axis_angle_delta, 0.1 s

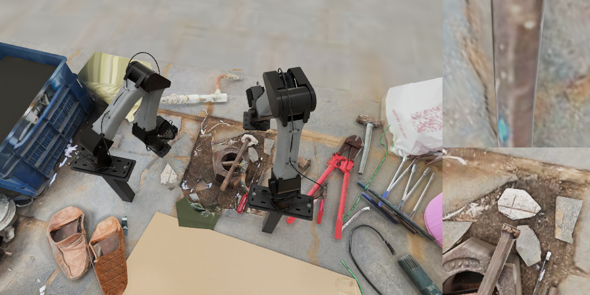R 332 -178 251, 43 7 -90, 17 -99 0, 39. L 232 214 61, 28 -5 -96, -46 -88 -9, 18. Camera -349 -194 1192, 50 11 -86, 22 -98 0

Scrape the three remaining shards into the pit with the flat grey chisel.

right position: 0.0 0.0 0.0; gripper: 4.0
left position: 0.3 0.9 0.3; rotation: 0.01 -0.17 0.99 14.7; gripper: 0.0
